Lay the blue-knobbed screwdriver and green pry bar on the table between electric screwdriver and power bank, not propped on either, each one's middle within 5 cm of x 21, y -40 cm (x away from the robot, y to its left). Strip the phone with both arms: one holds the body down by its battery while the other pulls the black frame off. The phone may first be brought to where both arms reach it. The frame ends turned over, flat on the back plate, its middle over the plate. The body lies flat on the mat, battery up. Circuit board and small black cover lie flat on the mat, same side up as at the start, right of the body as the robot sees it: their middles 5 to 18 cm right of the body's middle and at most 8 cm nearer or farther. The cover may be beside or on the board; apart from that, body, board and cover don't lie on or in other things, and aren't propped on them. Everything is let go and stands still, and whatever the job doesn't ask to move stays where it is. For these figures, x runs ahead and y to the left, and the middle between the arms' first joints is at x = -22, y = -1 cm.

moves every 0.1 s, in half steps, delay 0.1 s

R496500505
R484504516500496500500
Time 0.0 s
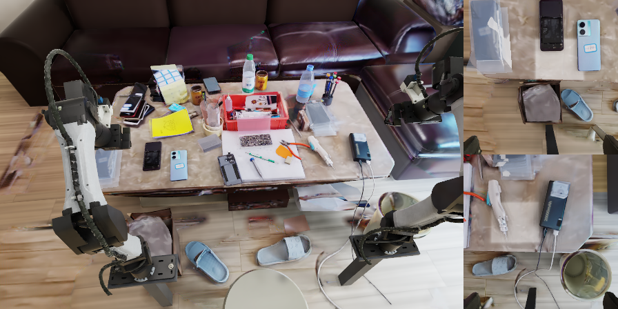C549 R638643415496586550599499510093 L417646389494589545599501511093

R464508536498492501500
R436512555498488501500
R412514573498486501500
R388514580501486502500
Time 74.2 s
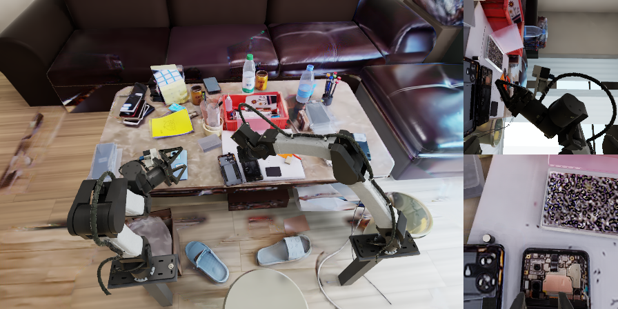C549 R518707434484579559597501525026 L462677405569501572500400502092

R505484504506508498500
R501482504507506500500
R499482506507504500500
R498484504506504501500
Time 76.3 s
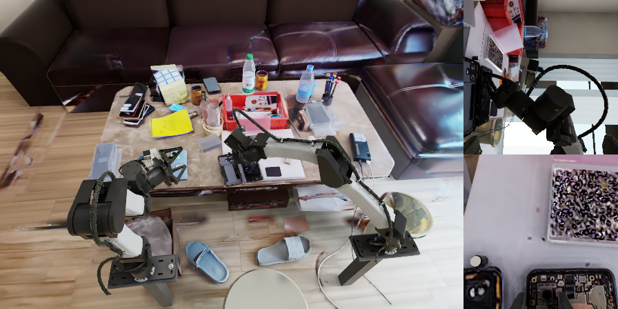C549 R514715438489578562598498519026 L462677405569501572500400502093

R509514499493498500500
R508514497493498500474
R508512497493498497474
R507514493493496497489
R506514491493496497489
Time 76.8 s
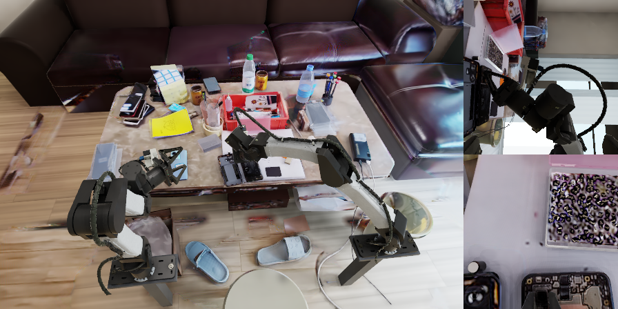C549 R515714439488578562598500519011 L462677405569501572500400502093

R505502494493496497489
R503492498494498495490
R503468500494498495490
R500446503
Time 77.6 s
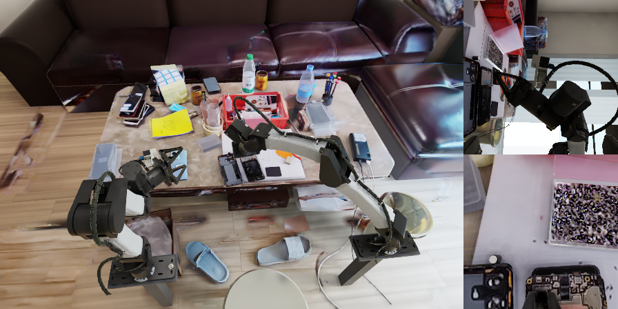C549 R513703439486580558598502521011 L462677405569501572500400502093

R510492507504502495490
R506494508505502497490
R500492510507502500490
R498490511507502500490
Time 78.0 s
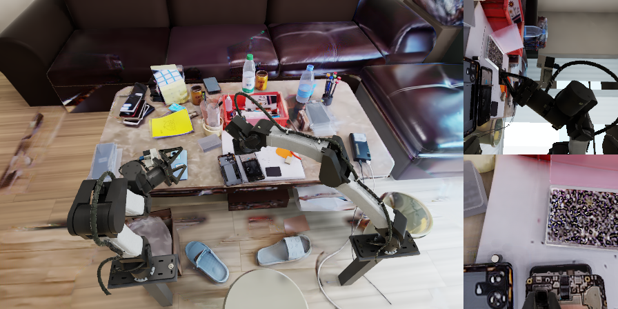C549 R515703439488582557598500521011 L462677405569501572500400502093

R498490511507502500490
R498490511507502500490
R498490511506502501490
R499490508
R499492506
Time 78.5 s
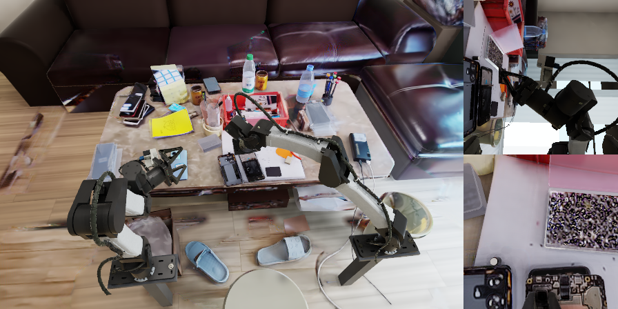C549 R515703440489581558598499521011 L462677405569501572500400502093

R500496503
R500496503
R498496501
R498496501
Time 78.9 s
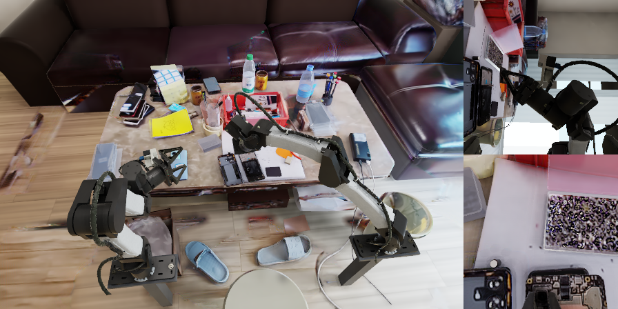C549 R515703440489580559598499520011 L462677405569501572500400502093

R498498501
hold
hold
hold
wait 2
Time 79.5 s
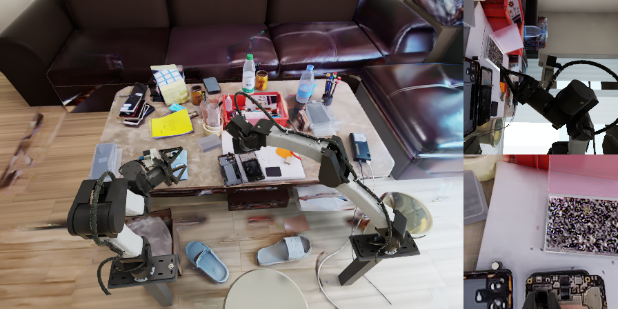C549 R514702440488580559598499520011 L462677405569501572500400502093

R525502494
R551502488
R570492484
R560456494508500511490
R546440502511498519490
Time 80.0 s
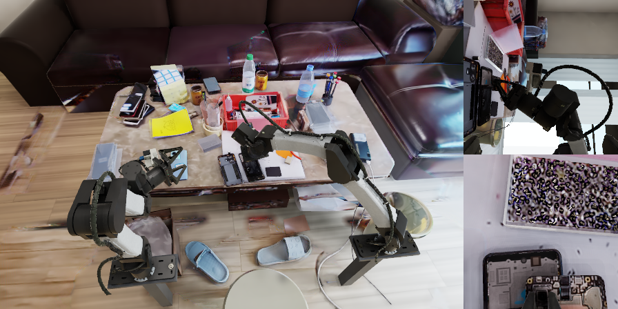C549 R526711437496583555598492519011 L462677405569501572500400502093

R543446499511496519490
R533478498509496516490
R520502498505496514490
R502506499504496512490
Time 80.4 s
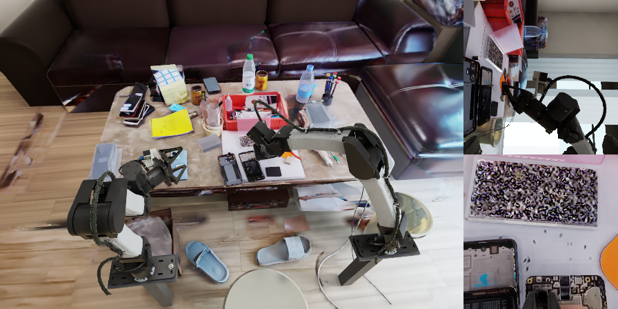C549 R537708436494581559598495518011 L462677405569501572500400502093

R490506500503496510490
R484500502503496510490
R484500502503496510490
R489506498501496509490
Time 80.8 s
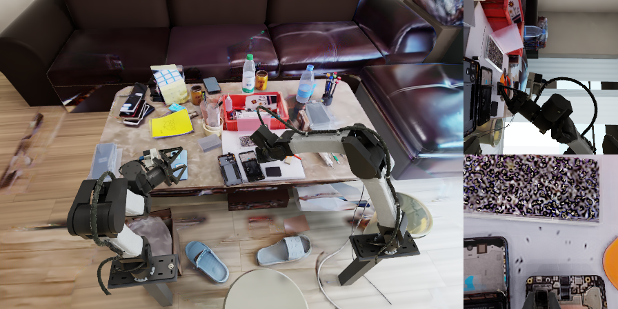C549 R537711436491580560598496519011 L462677405569501572500400502093

R489510495499496506490
R490510497499496506490
R489510498499496506490
R492518496
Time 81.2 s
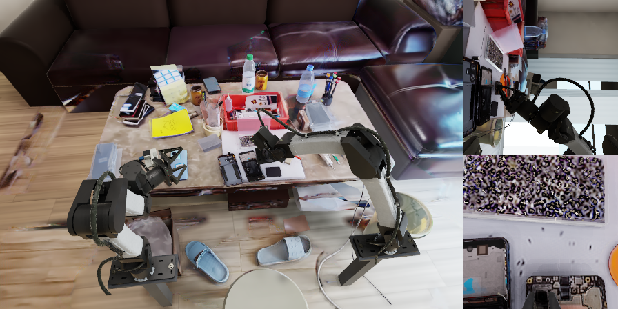C549 R537713436490579560598498519011 L462677405569501572500400502093

R494516495
R494514495
R494512495
R494512495
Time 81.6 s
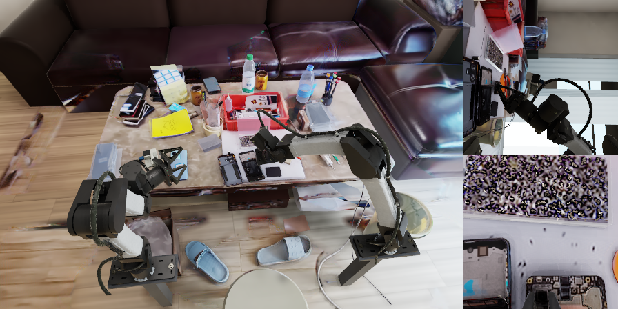C549 R537713436489579561598499520011 L462677405569501572500400502093

R497512495
R499512496
R499510496
R500506497499500498514
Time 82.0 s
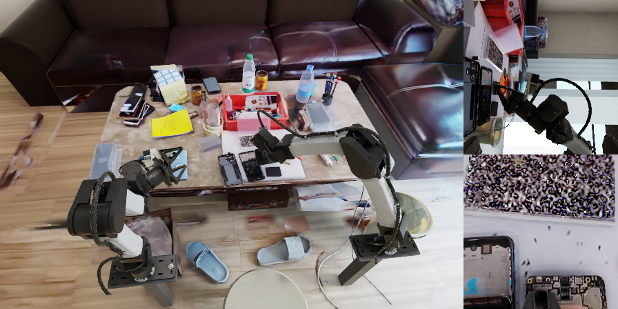C549 R536714436488579560598500521011 L462677405569501572500400502093

R500502500499500498510
R500498500500502500508
hold
hold
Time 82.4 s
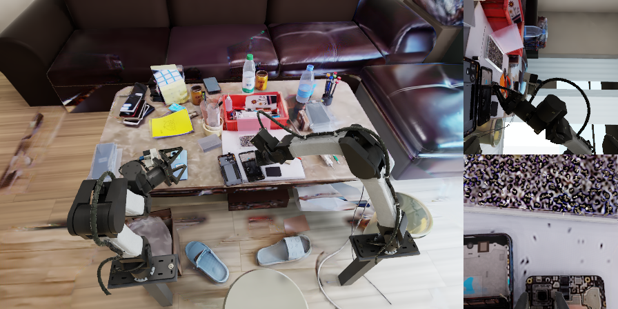C549 R536715436488580559598499521021 L462677405569501572500400502093

hold
R500478500
R500460500
R498434497500500500540
R497410492501500502540
R497398478502500503540
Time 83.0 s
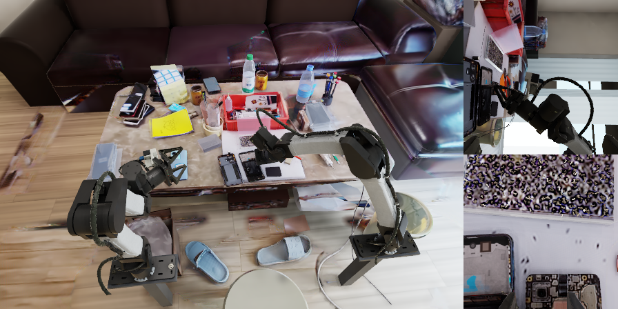C549 R536712436490581558598498521060 L462677405569501572500400502093

R496390466502502503533
R492388454503502505523
R488390449505502504508
R496396449
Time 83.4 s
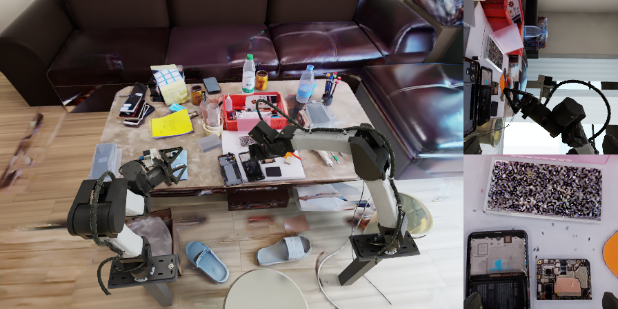C549 R534702432489581557598498522092 L462677405569501572500400502093

R501398453504504502500
R503396453504506502500
R505394452504506502500
R507416465507506503500
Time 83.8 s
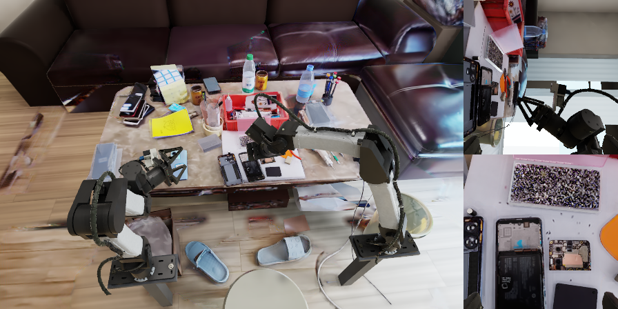C549 R531690424488581557598499522092 L462677405569501572500400502093

R514438478506504501500
R519458492506504501500
R516464498506504501500
R512462499505504504500
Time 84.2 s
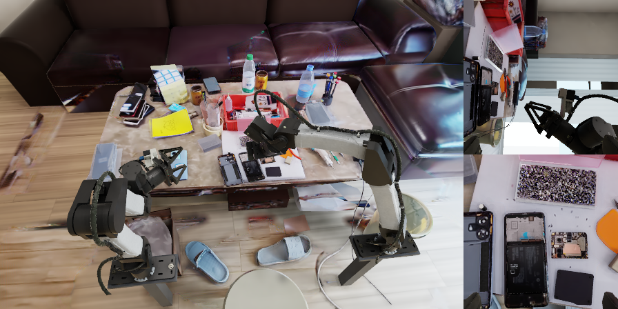C549 R531687421489581557598498522092 L462677405569501572500400502093

R512462499505504504500
R507464500506504505500
R504470502505502504500
R501486502
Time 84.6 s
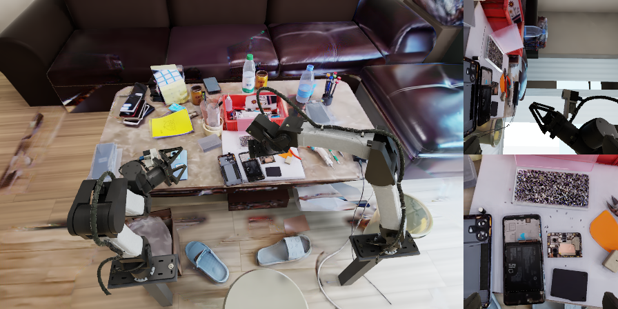C549 R533683421489580559598499520092 L462677405569501572500400502093

hold
R499504498
R497504500
R497504500
R497504500
R497504500
R497504500
R497504500
R497504500
R497504500
R497504500
R499504498
R499504498
R499506498
R500506500
R500506500
R500506500
R500506500
R500504500
R500504500
R500504500
R500504500
R500504500
R500504500
hold
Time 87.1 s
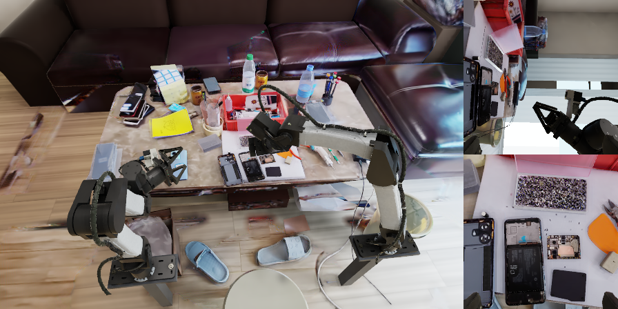C549 R533682421489580560598499520092 L462677405569501572500400502093

hold
hold
hold
hold
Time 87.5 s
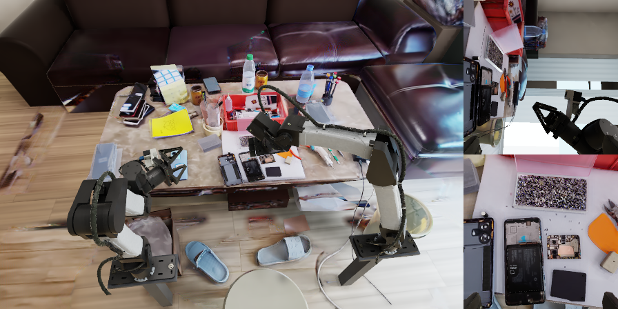C549 R533682421489580560598499520092 L462677405569501572500400502093

done
